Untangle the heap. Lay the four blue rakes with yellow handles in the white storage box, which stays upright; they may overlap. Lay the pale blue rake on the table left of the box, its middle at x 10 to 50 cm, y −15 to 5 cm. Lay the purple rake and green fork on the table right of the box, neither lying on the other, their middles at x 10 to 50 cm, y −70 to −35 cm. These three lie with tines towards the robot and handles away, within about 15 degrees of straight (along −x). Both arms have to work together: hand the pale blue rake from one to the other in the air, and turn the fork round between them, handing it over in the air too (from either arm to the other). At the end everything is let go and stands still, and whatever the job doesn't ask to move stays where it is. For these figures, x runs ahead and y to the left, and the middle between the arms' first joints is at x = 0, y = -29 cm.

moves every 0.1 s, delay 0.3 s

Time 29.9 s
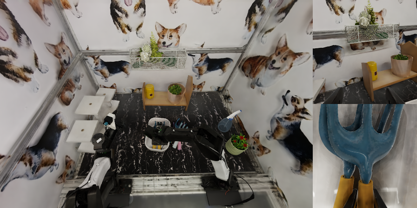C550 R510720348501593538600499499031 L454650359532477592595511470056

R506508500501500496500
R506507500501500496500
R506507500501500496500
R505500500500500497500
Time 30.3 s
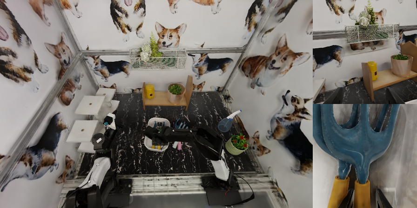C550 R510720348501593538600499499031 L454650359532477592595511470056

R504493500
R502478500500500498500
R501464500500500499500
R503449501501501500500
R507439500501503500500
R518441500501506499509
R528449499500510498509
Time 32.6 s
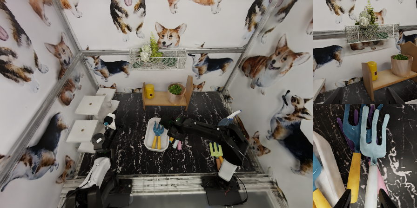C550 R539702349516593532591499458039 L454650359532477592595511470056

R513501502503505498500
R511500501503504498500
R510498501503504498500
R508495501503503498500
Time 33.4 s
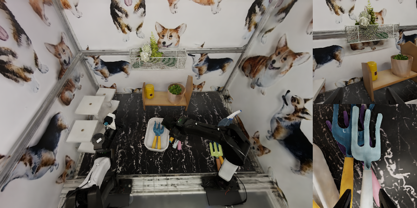C550 R541704350517593532589499454039 L454650359532477592595511470056

R508495501503502497500
R508495500503502497500
R509495500503502497500
R509495500503502497500
R509495500503502497500
R508494500503502497500
R508494500503502497500
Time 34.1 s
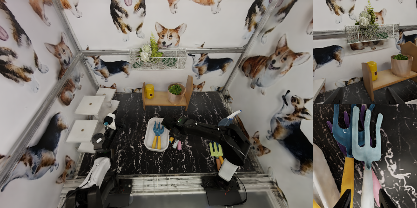C550 R541704350517593532589500454039 L454650359532477592595511470056

R507495500502502497500
R507496499501502497500
R507496499501502497500
R507496499501502497500
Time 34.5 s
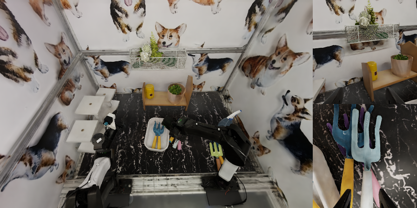C550 R542704350517593533589500453039 L454650359532477592595511470056

R507497499501501497500
R506497499501501497500
R506497499
R507497499
R506497499
R506497499
R506497499
R506497499
R505502497497501500495
R504507495493500502495
R505518494490500503500
R505528493488499503500
R502533492489498502500
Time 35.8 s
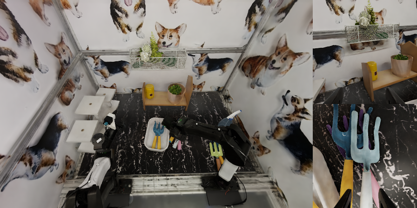C550 R543704350518593533588500452035 L454650359532477592595511470056

R498535493492497501500
R496533494494497501500
R497529495495498501500
R497523496496498501500
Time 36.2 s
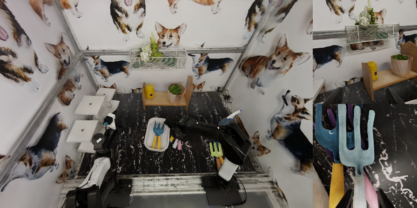C550 R545710349517595525587497451035 L454650359532477592595511470056

R500522494495498499500
R500516494495498499465
R499512495496498500465
R500510495495498499481
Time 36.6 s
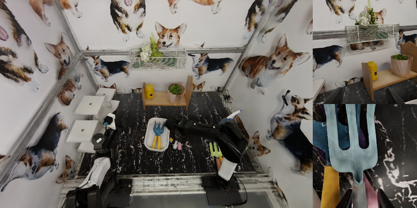C550 R545716349516595525587498452035 L454650359532477592595511470056

R500510495495498499481
R500510495495498499481
R500510495495498499490
R500510495496498499490
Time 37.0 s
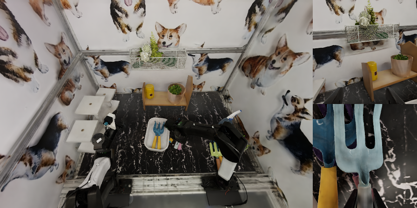C550 R545716349516595525588498452020 L454650359532477592595511470056

R499504496496499500490
R498499498497499501490
R496489499498500502490
R495479500
R495465500
R496453502
R498442501
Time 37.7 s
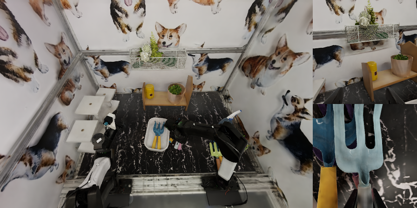C550 R545715349516596523588497452020 L454650359532477592595511470056

R501435499
R503442497
R505453495
R507471494
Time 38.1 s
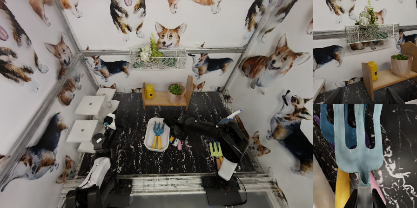C550 R542702350515596523588498452020 L454650359532477592595511470056

R506482495
R504486497
R502487499
R500487501503500503490
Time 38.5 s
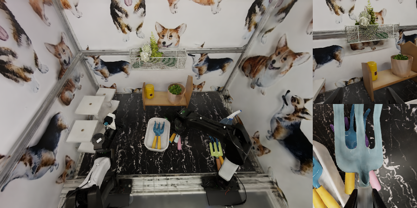C550 R543694349516596522588497452020 L454650359532477592595511470056

R499487501503500503490
R499487501503500503490
R499487501503500503490
R499487502503500503490
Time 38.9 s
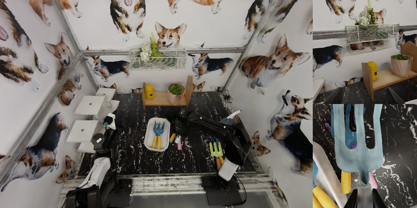C550 R544694349517596521588495452020 L454650359532477592595511470056

R499487502503500503490
R499489501503500503490
R499491501
R499492501
R499492501
R499493501
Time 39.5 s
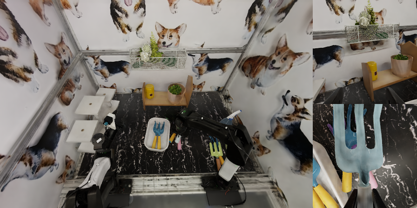C550 R544692349516596522588497452020 L454650359532477592595511470056

R499493501
R499495501
R499495501
R499495501
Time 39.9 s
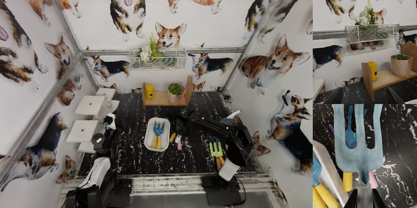C550 R544692349515596523588498452020 L454650359532477592595511470056

R499495501
R499495501
R499495501
R499496501
R499496501
R499498501
R499498501
R499498501
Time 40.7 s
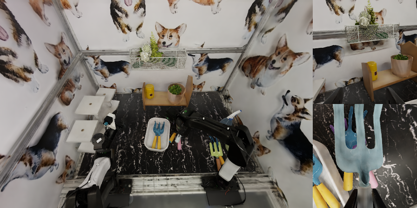C550 R544691349514596523588499452020 L454650359532477592595511470056

R496495499498500502490
R494492497496500504490
R489485492492500508490 L504500497501503501500
R486482488488500512490 L509500494501506501500
R483478482483500515490 L518499487502512502500
R480477478480500517490 L526498481502517503500
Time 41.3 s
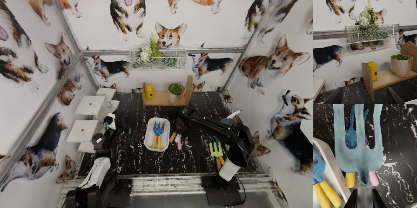C550 R542688349510597521588501452020 L454650359533477592594511469056

R479477474478499518490 L533498474503522503500
R477480472477499518490 L538499471503526503500
R477483471476498518490 L541501469502528504500
R476484471475498518490 L542501468502529504500
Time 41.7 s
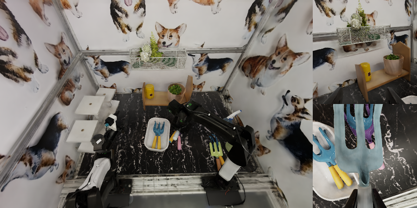C550 R536679345493599509586511450020 L460648355545476586589515458056

R475485472475498518490 L544500466502530504500
R474485473475499519490 L544501465502530504500
R473485473475499519490 L542502466502530504500
R473484474475499520490 L541502467502530504500
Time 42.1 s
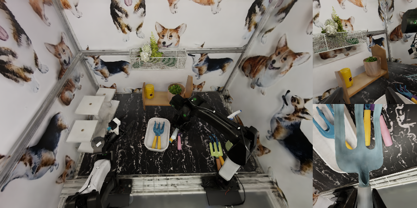C550 R531671339475596490584517448020 L472648347567476570574520436056

R472484476475499521490 L540501467502529504500
R471484477476499522490 L539498466503528504500
R472485478476499522490 L536495467504527504500
R474487480478499520490 L531493472504524504500
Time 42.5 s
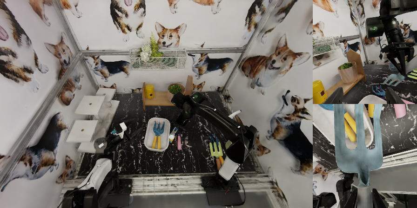C550 R524665331456585470580522444020 L486649336588479543547523415056

R478492483480499517490 L525495479503519503500
R480495487483499515490 L520496482503516502500
R482496490485500513490 L517497486502513502500
R484497491487500511490 L515497488501511502500
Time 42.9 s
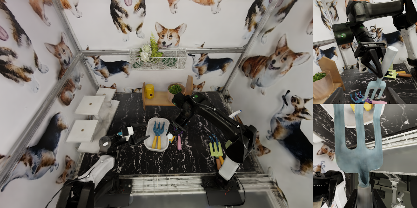C550 R519661326444572458577525441020 L495648328596481521526528408056

R486497493488500510490 L513496490501509501500
R487497493489500509490 L511498493501508501500
R489498494490500507490 L508500497500505501500
R490498494491500506490 L507498496500505501500
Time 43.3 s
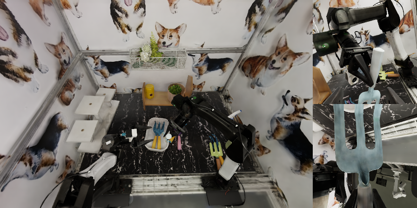C550 R516660324438563452575527439020 L500648324598482509514530406056

R490498494491500506490 L507496495501505501500
R490499494490500507490 L509497494501506501500
R491499494490501506490 L508498496500505501500
R492499495491501505490 L506500499499503501500
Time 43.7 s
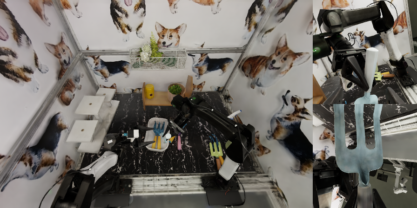C550 R515659323436558450573528438020 L502648322598483503509531405056

R493498496493500504490 L504500501
R494497496494500504490 L503500501
R494498496494500504490 L503500501
R495498496494500503490 L503499502
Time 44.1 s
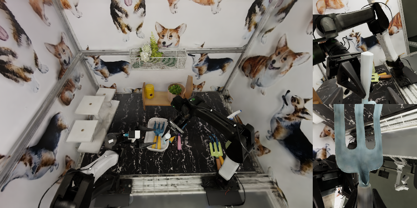C550 R514659323434555449572528437020 L503648321599483500505532405056

R495498496494500503490 L503500502
R495499496494500503490 L503499502
R495499496494500503490 L503499502
R495499496494500503490 L503499502
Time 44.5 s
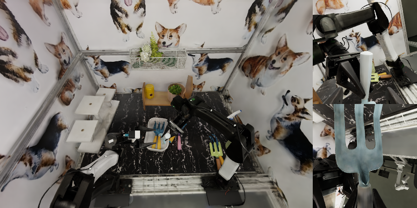C550 R514659323434555449572528437020 L504648321599484500505532405056

R495499496494500503490 L503500502
R496499496494500503490 L502500502
R496499497495500502490 L502500502
R497499498496500501490 L502500502
R497500499497500501490 L502499502
R498500499 L502499502
R498501499 L503500502
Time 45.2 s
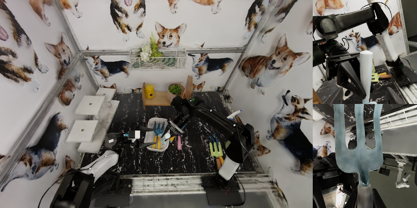C550 R513658322433552447571527436020 L504648321599484499505532405056

R498501499 L502499502
R498501499 L502499502
R498501500 L502499502
R498501499 L502500502
R498501500 L502499502
R498502500 L502500502
R498502500 L502500502
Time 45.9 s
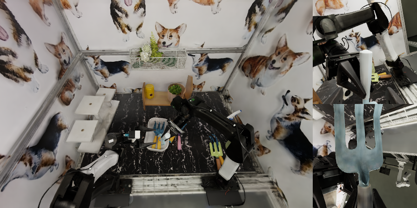C550 R513658322432551447571527435020 L504647321599484499505532405056

R498502500 L502500501
R498502500 L502500502
R498502500 L517500506495498500493
R498502500 L531499510492496501493
R499502500 L530499512492495501500
R499502500 L531498511495494501495
R499502500 L534499507498495501495
L531499504500497501500
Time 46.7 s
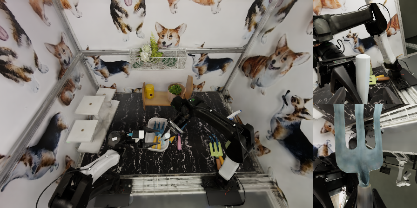C550 R513658322432550447571527435020 L511646320599484497502529404049

L521499507500496501500
L512500509500494501500
L507503509499495501500
L506504508498496502500
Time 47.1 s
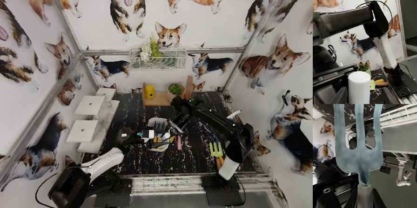C550 R513658322432550447571527435020 L520645318599484495501530405045

L504505508497496502460
L504505508497497502460
L503504506497497501477
L503504504498499502478
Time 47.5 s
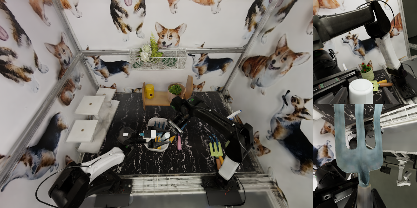C550 R513658322432550446571526435020 L520644320599484499504531405024

L503504504498499502478
L503504504498499501490
L503504504497499501490
R500500499500500500526 L503504504497499501490
R500500499500500500526 L503504504498499502490
R500500499500500500522 L503504504498499501490
L503504504498499501490
L503504504497499501490
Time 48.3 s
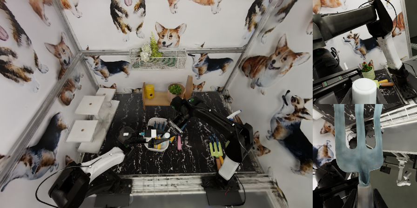C550 R513659322432551446571526435043 L521644320599484499504531405024

L503504504497499501490
L503504504497499501490
L503504504498499501490
L496502503
L490499501499499501490
L479497501
L470495499
R502500501 L467498501496498502490
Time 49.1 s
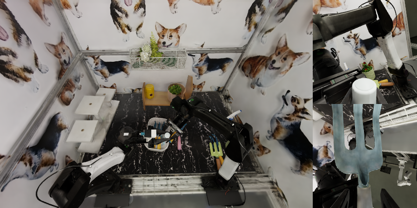C550 R513659322432550446571526434044 L520645320599484499504531405023

R505502501 L467501505492495504490
R508503499499501495500 L470504514487489506490
R509504497498501494500 L474507522483484507490
R509505502502501494500 L480512521479485509490
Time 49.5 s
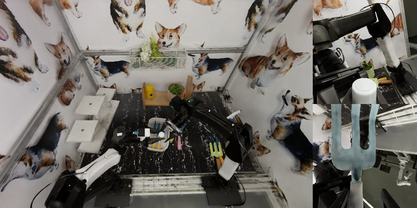C550 R510657323430547447570531436046 L511643320599486499503529404024

R510506506505502493500 L482514523478484510490
R513509512511503490500 L481514525479482510490
R516510517515504488500 L480515524479482510490
R520511522520505485500 L480518523479482511490
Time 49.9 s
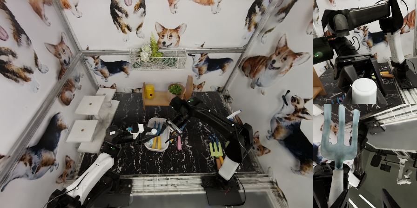C550 R511658322431548446571527435046 L504644326598494517517514403024

R522511526524506484500 L479519523479482511490
R524513531526507483500 L478520521480482512490
R525515534527507483500 L477521520481483512490
R524520536527508482500 L477522519481483512490
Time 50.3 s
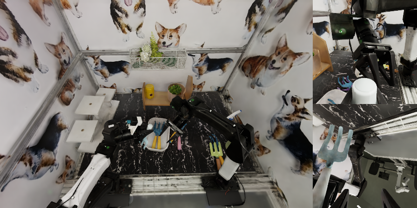C550 R515662325437564455573528438046 L497648335593511536536494407024

R524523538527508482500 L476523519481483512490
R525528538527509482500 L476524517482483512490
R525530537527509481500 L475523517482483512490
R525531538528509482500 L475523516483483512490
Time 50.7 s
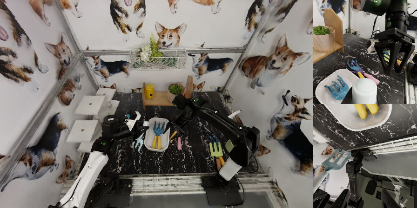C550 R520666330445578471575531441046 L491653340585527546551483416024

R524530541529509482500 L474523516483483513490
R523530540529508483500 L474523516483483513490
R521529541530508483500 L473523516483483513490
R521530542530508483500 L472523515483483512490
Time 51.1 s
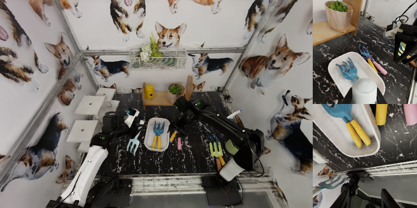C550 R527676337457590491577531444046 L485661346572546552567475430024

R521529544531509484500 L472524514483482512490
R521530545531509485500 L472524513483482512490
R521529545532509485500 L472523513483482512490
R517525542529508488500 L471523513483482513490
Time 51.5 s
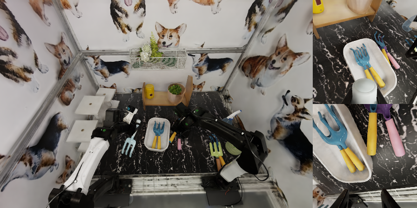C550 R533688343472595510580529448046 L477669351556564552580473447024

R513521539527507490500 L471524513482482513490
R508512535522506493500 L470525512482482513490
R506508530518505495500 L470526511482482513490
R504503525514504496500 L469526510482482513490
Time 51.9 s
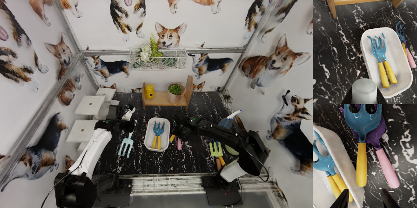C550 R538701348485594529582528450046 L470677356539580546591476465023

R505502519510504496500 L470526509482483513490
R505501516508503496500 L469527508482483514490
R506501514507503496500 L468528507482483515490
R506501512506503495500 L470532506484483514490
